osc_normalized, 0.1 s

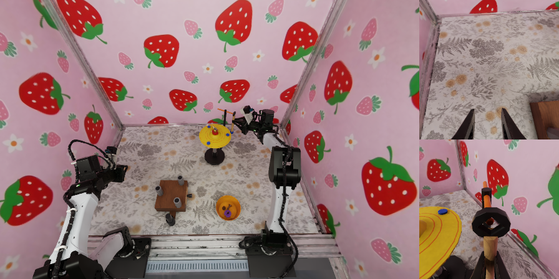R 568 -201 221, 53 83 -17, 84 -54 0, 11. L 289 346 204, 74 -7 -66, -10 -100 0, 31. Camera -126 -56 898, 64 0 -77, -1 -100 -1

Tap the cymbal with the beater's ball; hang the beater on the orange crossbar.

[0.004, 0.007, 0.001, 0.000, 0.000, 0.000, 0.90, 0.000, 0.000, 0.000, 0.000, 0.000, 0.000, 0.33]
